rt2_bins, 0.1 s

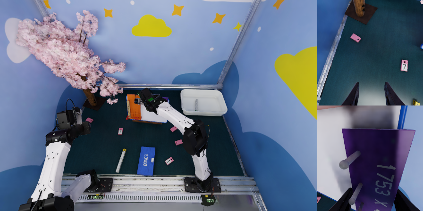R 459 -35 214, 76 -11 -64, 64 -9 77, 59. L 264 363 210, 65 12 -75, 19 -98 0, 38. Camera -135 -51 894, 63 -1 -78, 0 -100 1

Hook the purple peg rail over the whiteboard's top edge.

0 128 128 128 128 128 127 206 128 128 128 128 128 128 152
